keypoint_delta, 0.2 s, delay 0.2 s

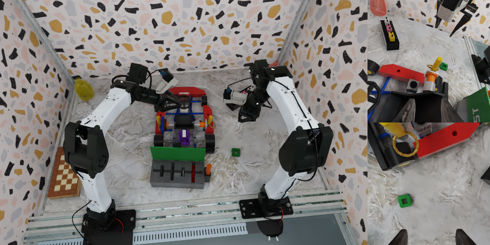R 223 727 499, -24 97 7, 33 1 94, 53. L -34 681 527, 91 41 2, 16 -31 -94, 29. Camera 910, -1 84 54, 100 2 0

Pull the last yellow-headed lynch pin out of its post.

R500500500498500496501500504 L555527492492520492499503506
